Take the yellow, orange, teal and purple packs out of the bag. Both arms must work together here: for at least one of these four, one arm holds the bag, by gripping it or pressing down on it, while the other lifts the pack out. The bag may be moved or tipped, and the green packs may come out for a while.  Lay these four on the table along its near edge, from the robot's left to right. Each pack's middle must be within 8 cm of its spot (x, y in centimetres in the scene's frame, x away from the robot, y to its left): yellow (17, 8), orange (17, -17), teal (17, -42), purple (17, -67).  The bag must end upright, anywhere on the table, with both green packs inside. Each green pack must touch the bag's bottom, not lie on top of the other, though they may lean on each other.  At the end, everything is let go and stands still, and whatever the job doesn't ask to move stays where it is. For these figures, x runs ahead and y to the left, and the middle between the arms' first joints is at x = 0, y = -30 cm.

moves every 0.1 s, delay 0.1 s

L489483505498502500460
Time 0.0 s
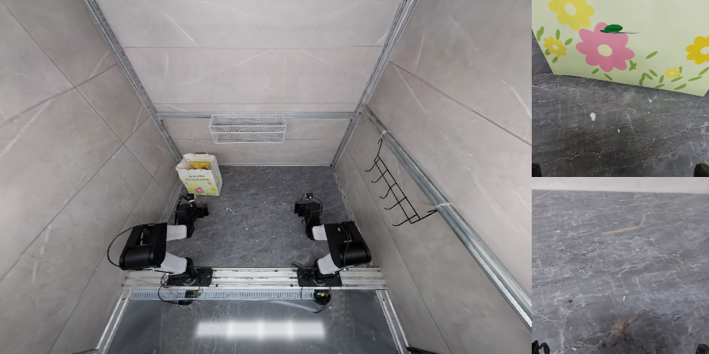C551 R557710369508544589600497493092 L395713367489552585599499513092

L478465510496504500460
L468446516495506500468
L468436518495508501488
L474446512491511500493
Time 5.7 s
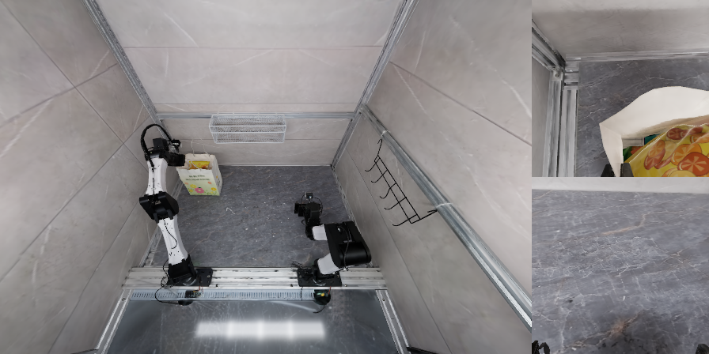C551 R557710369508544589600497493092 L371675421502578563600500496003

L521456462499506504498
L522453462499507505498
L529449460501509507498
L533446461503510507498
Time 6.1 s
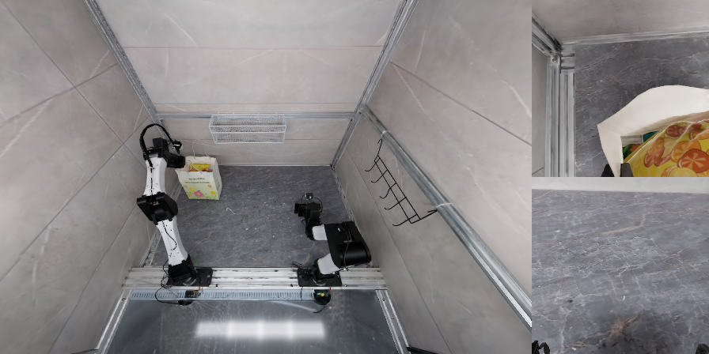C551 R557710369508544589600497493092 L374673414502582557600503492003

L532445463506509507498
L534442463507510508498
L533442464508510508497
L529445467509509507498
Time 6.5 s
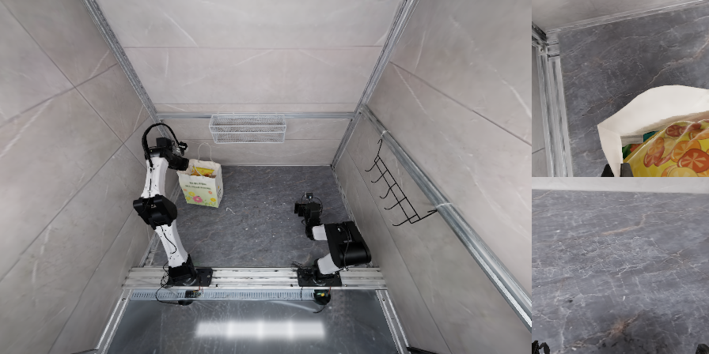C551 R557710369508544589600497493092 L383668405502585552598508483003

L530448465509509507498
L530451463508509507498
L527454466508509507498
L529453468508512508498
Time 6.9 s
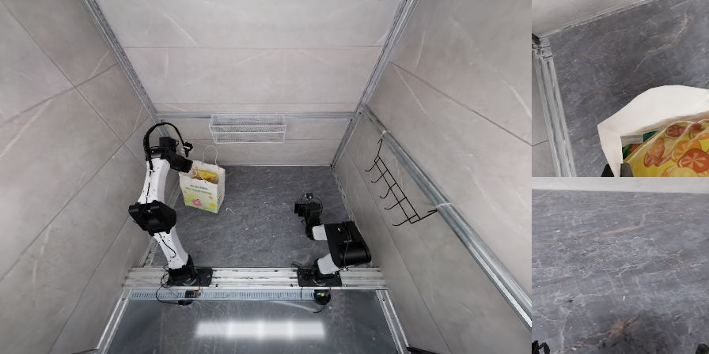C551 R557710369508544589600497493092 L392662397501585552595515474003

L530454468508514509498
L529458471507517511498
L528461474507520511498
L525464478507521512498
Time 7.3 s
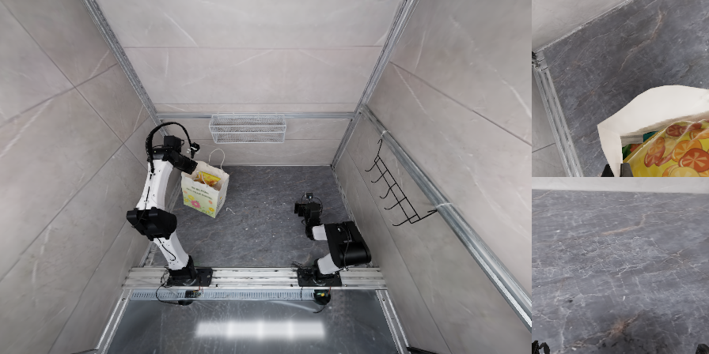C551 R557710369508544589600497493092 L402656391502585553589523460003

L522464480508522512498
L522462481510522512498
L523458481511523512498
R490491493500499503460 L521457483512521511498
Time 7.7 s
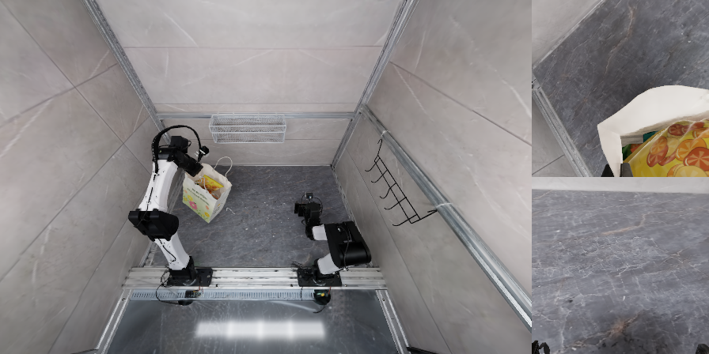C551 R557710369508544589600497493092 L410656388505586550576529442003

R480481486500498506460 L518459484512519510498
R473472480500497509466 L515461485513517509498
R482477485500499507487 L508462486512512507498
R484485483497500507493 L508464489512512507498
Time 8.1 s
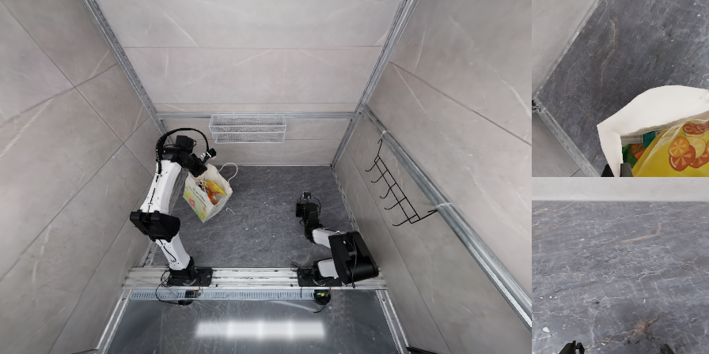C551 R550702366501542591600502498044 L417654387508586551562536430003

R482490481494500507500 L510468492511513508498
R475480478496499509500 L514470494511514509498
R484479485498501507500 L510470494511511508498
R483479488498502508500 L510471497511511508498
